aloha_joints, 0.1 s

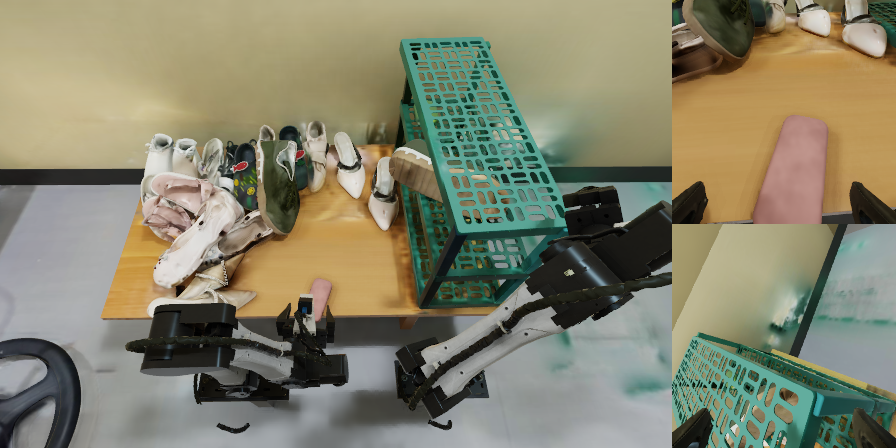R joints -64 60 104 -74 -27 34, 162 -391 461, 74 -50 -45, -65 -36 -67, 93. L joints -89 78 14 -16 -67 -78, 157 83 59, 92 -6 -38, -7 -100 -2, 92. Camera -149 26 953, 53 -1 -85, -1 -100 1
[-1.557, 1.360, 0.239, -0.272, -1.173, -1.357, 0.99, -1.113, 1.041, 1.811, -1.294, -0.467, 0.592, 1.00]

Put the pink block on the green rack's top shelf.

[-1.492, 1.377, 0.160, 0.089, -1.085, -1.099, 0.81, -1.113, 1.041, 1.811, -1.294, -0.467, 0.592, 1.00]
